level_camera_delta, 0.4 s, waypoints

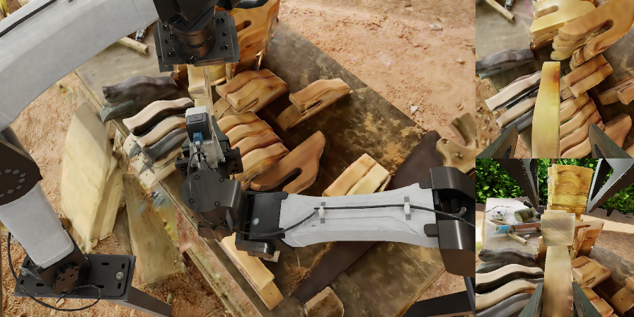R -63 484 328, -14 2 99, 99 -8 14, 28. L -71 413 418, -7 87 49, 99 -1 15, 74. Camera 657, -2 88 47, 100 2 0

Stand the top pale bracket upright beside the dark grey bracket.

R499477496501499506472 L502515503495501502501
